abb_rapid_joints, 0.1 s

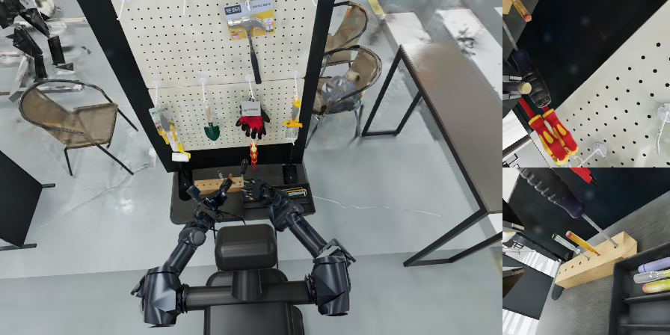R joints -19 -18 34 -94 -161 -19 -38, 542 -9 218, 55 67 -50, -82 32 -48, 36. L joints -7 23 -29 -94 75 3 1, 550 71 248, 87 -49 -9, -25 -58 78, 12. Camera -159 -25 1448, 55 -1 -84, -6 -100 -3
T_ROB_R: MoveAbsJ [-18.6,-18.1,33.5,-93.8,-161.2,-19.1,-38.0], vmax, fine, tool0;
T_ROB_R: g_MoveTo 35.7;
T_ROB_L: MoveAbsJ [-6.8,23.4,-28.5,-93.9,74.6,3.0,1.4], vmax, fine, tool0;
T_ROB_L: g_MoveTo 11.5;

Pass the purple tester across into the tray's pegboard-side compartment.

T_ROB_R: MoveAbsJ [-18.4,-17.8,33.2,-93.8,-161.1,-19.0,-38.2], vmax, fine, tool0;
T_ROB_L: MoveAbsJ [-6.1,23.2,-28.8,-95.4,74.7,2.8,2.4], vmax, fine, tool0;
T_ROB_L: g_MoveTo 0.0;
